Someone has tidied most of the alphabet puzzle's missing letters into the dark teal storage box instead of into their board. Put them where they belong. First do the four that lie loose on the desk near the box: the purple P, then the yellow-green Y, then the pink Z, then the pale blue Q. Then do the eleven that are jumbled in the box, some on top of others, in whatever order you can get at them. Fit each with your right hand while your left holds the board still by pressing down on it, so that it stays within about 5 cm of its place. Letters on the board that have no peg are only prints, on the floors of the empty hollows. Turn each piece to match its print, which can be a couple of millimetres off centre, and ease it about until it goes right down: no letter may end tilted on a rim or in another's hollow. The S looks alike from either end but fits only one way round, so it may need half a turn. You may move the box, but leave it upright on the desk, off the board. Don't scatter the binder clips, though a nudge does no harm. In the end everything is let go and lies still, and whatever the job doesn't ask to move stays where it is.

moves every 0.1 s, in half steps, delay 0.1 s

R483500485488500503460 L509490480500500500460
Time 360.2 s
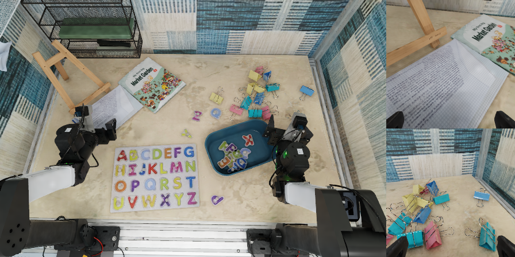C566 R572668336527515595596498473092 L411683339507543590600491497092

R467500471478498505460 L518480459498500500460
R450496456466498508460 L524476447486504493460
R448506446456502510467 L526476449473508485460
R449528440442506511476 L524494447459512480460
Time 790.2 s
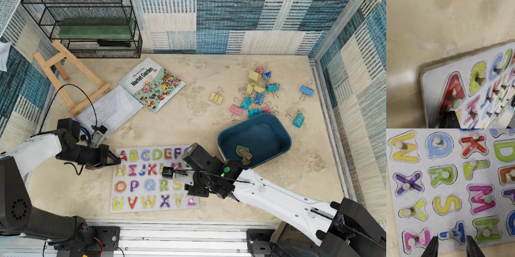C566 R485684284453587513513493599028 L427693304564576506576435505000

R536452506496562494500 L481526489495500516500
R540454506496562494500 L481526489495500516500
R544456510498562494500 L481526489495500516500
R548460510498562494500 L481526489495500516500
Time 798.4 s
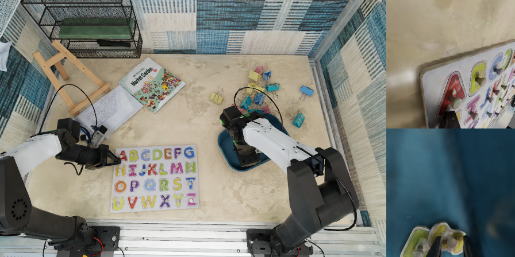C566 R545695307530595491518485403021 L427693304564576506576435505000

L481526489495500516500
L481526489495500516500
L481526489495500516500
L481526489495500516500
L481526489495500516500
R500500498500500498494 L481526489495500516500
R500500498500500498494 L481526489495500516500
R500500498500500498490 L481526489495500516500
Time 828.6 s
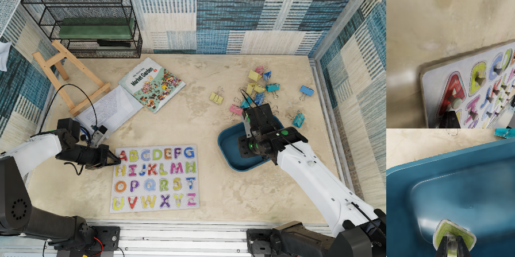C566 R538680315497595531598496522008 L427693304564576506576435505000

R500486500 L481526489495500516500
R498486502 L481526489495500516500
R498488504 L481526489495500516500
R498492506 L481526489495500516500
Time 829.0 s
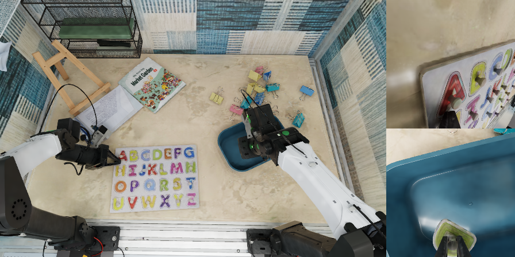C566 R538679315497595531598496521008 L427693304564576506576435505000

R498498504 L481526489495500516500
L481526489495500516500
L481526489495500516500
L481526489495500516500
R490482500500488500500 L481526489495500516500
R478464501498474500500 L481526489495500516500
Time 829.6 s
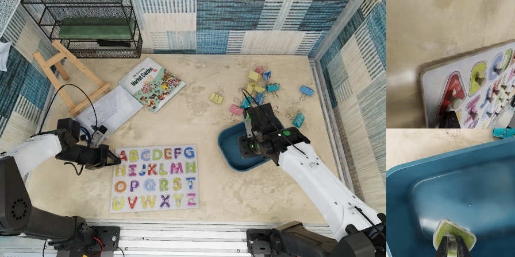C566 R538678315496595532598497521008 L427693304564576506576435505000

R456458498498460498500 L481526489495500516500
R438466491494450496500 L481526489495500516500
R427490481490444494500 L481526489495500516500
R425506479488444493500 L481526489495500516500
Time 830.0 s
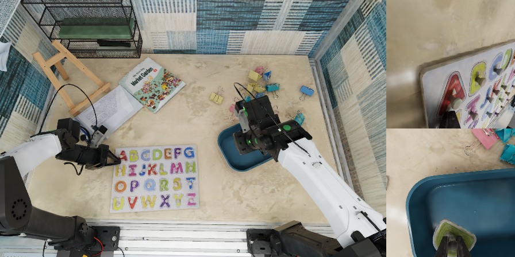C566 R531670317491594534593496537008 L427693304564576506576435505000

R425514481488444493500 L481526489495500516500
R425512483490444492500 L481526489495500516500
R423510487492444494500 L481526489495500516500
R423512487492444494500 L481526489495500516500
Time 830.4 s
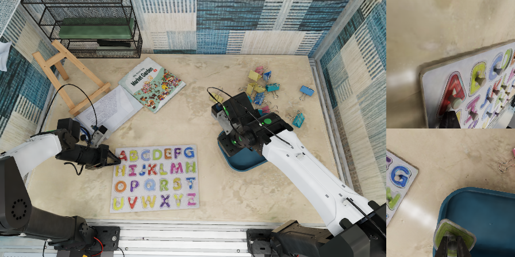C566 R518669315485595528579495560008 L427693304564576506576435505000

R421514486492444494500 L481526489495500516500
R423516485492444492500 L481526489495500516500
R423518483492444492500 L481526489495500516500
R423516483492444492500 L481526489495500516500
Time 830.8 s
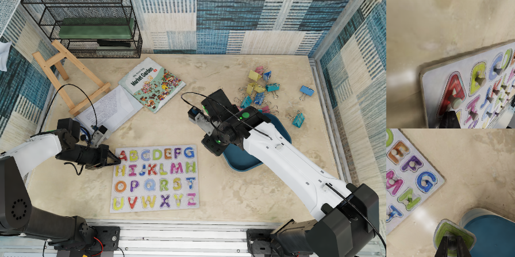C566 R504669315480595523561494579008 L427693304564576506576435505000

R423518483492442492500 L481526489495500516500
R425518483492442492500 L481526489495500516500
R427520481492442492500 L481526489495500516500
R427520479492442492500 L481526489495500516500
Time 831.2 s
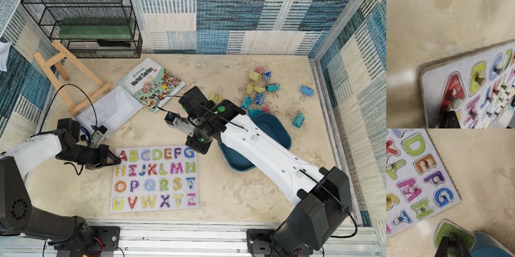C566 R491668314477596517538493592008 L427693304564576506576435504000

R427520479492442492500 L481526489495500516500
R427522479492442490500 L481526489495500516500
R429526477492442490500 L481526489495500516500
R433532475491442488500 L481526489495500516500
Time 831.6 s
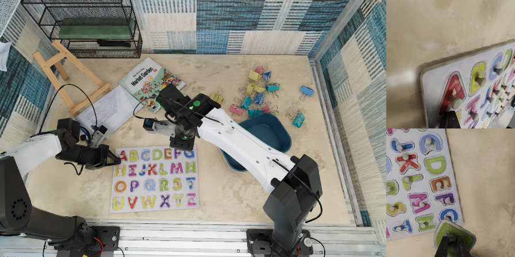C566 R477668314475596512512491599008 L427693304564576506576435504000

R437542473491442488500 L481526489495500516500
R439548475491442488500 L481526489495500516500
R445562474491442488500 L481526489495500516500
R449570474491442488500 L481526489495500516500
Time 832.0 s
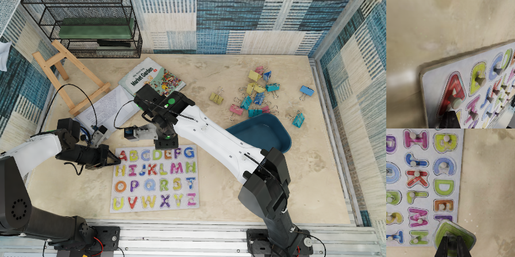C566 R465670313475596507486489598008 L427693304564576506576435504000

R461584474491440488500 L481526489495500516500
R473586477491444488500 L481526489495500516500
R487574479492456490500 L481526489495500516500
R495566480492464492500 L481526489495500516500
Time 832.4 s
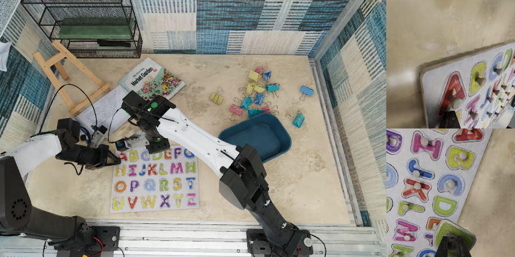C566 R458680312477597501461490592008 L427693304564576506576435504000

R499558482494470494500 L481526489495500516500
R497558482494474496500 L481526489495500516500
R499564482492478494500 L481526489495500516500
R501566480490482492500 L481526489495500516500
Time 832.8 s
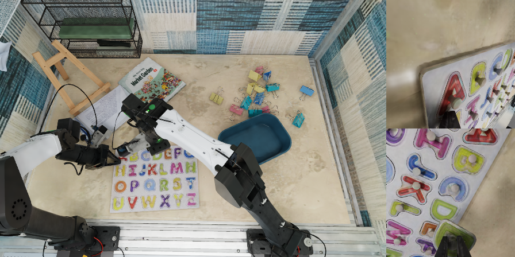C566 R457683312478597500451489586008 L427693304564576506576435504000

R501564480490484492500 L481526489495500516500
R503562480490484492500 L481526489495500516500
R503560478490488494500 L481526489495500516500
R505560478490490494500 L481526489495500516500
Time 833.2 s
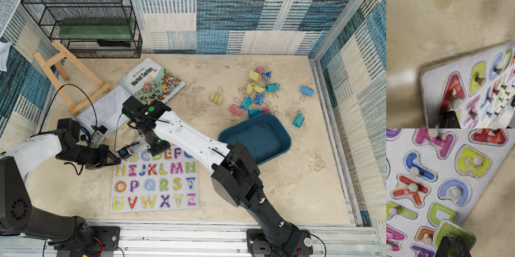C566 R456687312478598500447488584008 L427693304564576506576435504000

R505556478488492495500 L481526489495500516500
R503546480490492494500 L481526489495500516500
R503540482490494494500 L481526489495500516500
R505540480490494494500 L481526489495500516500
